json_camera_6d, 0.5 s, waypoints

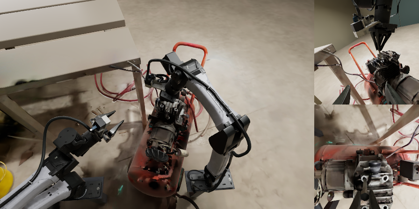R 25 -30 793, -36 35 86, 30 -83 47, 11. L -159 52 695, 72 -58 38, 66 75 -10, 46. Camera 1363, 0 -56 -83
{"right": {"position": [0.025, -0.030, 0.793], "rotation": [-0.881, -0.431, -0.193, 0.304, -0.830, 0.467], "gripper": 0.011}, "left": {"position": [-0.159, 0.052, 0.695], "rotation": [0.224, -0.319, -0.921, 0.656, 0.748, -0.100], "gripper": 0.046}}

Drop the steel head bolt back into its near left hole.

{"right": {"position": [0.028, -0.026, 0.796], "rotation": [-0.889, -0.423, -0.176, 0.302, -0.830, 0.470], "gripper": 0.000}, "left": {"position": [-0.158, 0.053, 0.697], "rotation": [0.225, -0.327, -0.918, 0.652, 0.750, -0.107], "gripper": 0.046}}
